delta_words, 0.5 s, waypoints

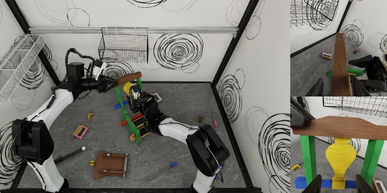R -57 666 561, -51 18 84, 85 -8 52, 54. L -154 602 594, 87 29 40, 49 -36 -79, 49. Camera 897, 1 77 64, 100 -1 0

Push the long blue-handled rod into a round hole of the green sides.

R right 36 down 15 near 98 tipnear 9 ccw 13 tipright 31 close 22 L left 12 up 26 near 5 tipaway 5 tipright 1 open 1
